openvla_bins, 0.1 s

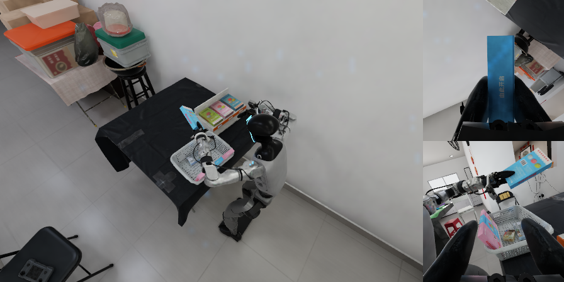R 189 -137 1270, -82 39 -42, -57 -43 70, 57. L -84 -88 1177, -26 -69 68, -71 61 34, 22. Camera 1172, 0 -62 -78

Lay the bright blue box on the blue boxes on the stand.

128 125 124 127 127 120 187 142 130 129 126 137 157 56
